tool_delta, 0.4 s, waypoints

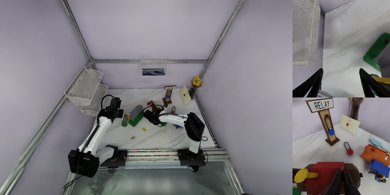R 172 744 443, 52 48 71, 81 1 -59, 6. L -256 690 411, -29 78 55, 94 35 1, 85. Camera 892, 1 77 63, 100 -1 0

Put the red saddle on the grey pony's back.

R516509491500498499494 L500500500
